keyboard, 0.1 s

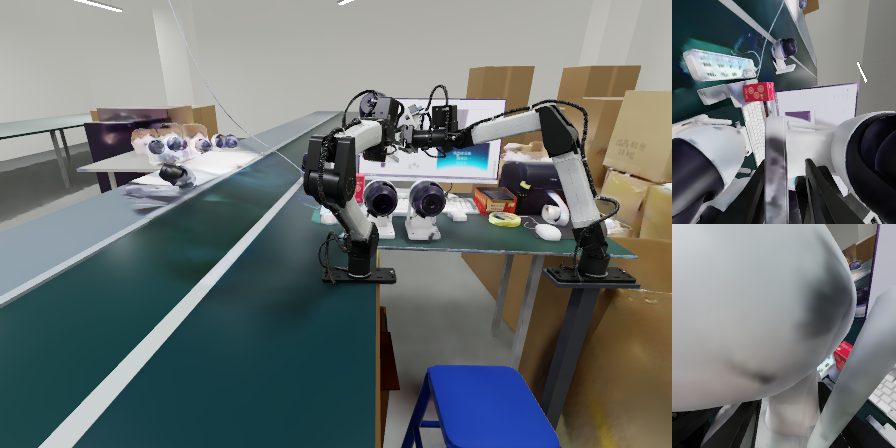R 177 179 1207, -91 10 41, 41 42 81, 56. L 114 196 1140, -8 34 94, 16 -92 35, 37. Camera 489, 0 37 93, 100 0 0

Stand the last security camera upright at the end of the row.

R> x39 L> d1 r2 s3
